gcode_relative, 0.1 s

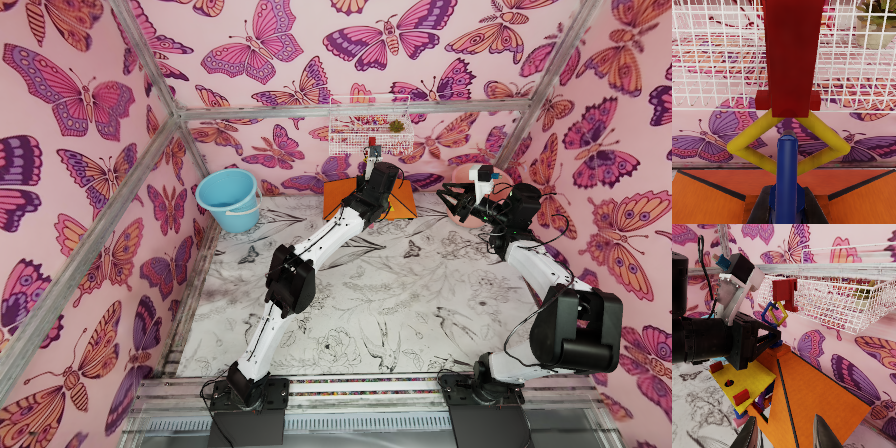R 427 -229 336, 66 75 0, 75 -66 -2, 30. L 555 -46 296, 97 -2 -24, -1 -100 1, 15. Camera -118 65 872, 63 0 -78, -2 -100 -2

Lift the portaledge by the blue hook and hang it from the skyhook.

T1 G91 G1 X0.0 Y0.0 Z0.0 A0.0 B0.0 C0.0 S30.2
T2 G91 G1 X-1.7 Y0.5 Z1.0 A0.0 B0.0 C0.0 S0.2
